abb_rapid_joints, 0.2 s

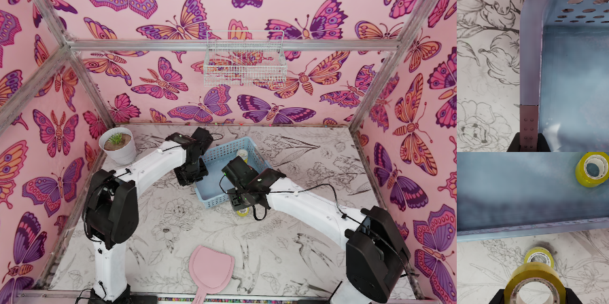R joints 44 100 76 -44 10 21, 307 -41 115, 39 14 -91, 37 -93 1, 45. L joints -27 119 98 -63 -10 -53, 391 135 80, 18 9 -98, 45 -89 0, 12. Camera -52 -13 815, 62 2 -79, 2 -100 -1
T_ROB_R: MoveAbsJ [44.4,99.7,75.9,-44.2,10.2,20.6], vmax, fine, tool0;
T_ROB_R: g_MoveTo 44.9;
T_ROB_L: MoveAbsJ [-27.2,118.8,98.3,-62.7,-9.8,-53.4], vmax, fine, tool0;
T_ROB_L: g_MoveTo 12.1;

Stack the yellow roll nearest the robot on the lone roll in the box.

T_ROB_R: MoveAbsJ [38.6,102.9,84.4,-48.8,6.6,14.2], vmax, fine, tool0;
T_ROB_R: g_MoveTo 30.0;
T_ROB_L: g_MoveTo 0.0;
